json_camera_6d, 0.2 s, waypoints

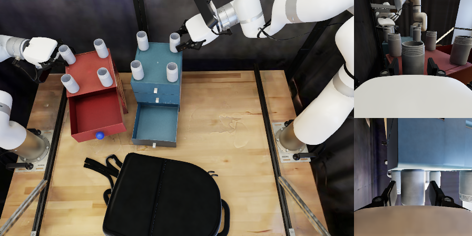R -2 -290 898, -90 40 19, 30 86 -41, 55. L -416 -236 898, 98 19 -11, -22 88 -42, 56. Camera 946, -1 -43 -90
{"right": {"position": [-0.002, -0.290, 0.898], "rotation": [0.328, 0.312, 0.891, 0.297, 0.862, -0.411], "gripper": 0.055}, "left": {"position": [-0.416, -0.236, 0.898], "rotation": [-0.014, -0.433, -0.901, -0.217, 0.881, -0.420], "gripper": 0.056}}

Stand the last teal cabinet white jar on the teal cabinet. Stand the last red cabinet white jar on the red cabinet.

{"right": {"position": [0.017, -0.303, 0.885], "rotation": [0.328, 0.312, 0.892, 0.296, 0.863, -0.410], "gripper": 0.056}, "left": {"position": [-0.436, -0.245, 0.890], "rotation": [-0.014, -0.433, -0.902, -0.216, 0.882, -0.420], "gripper": 0.056}}
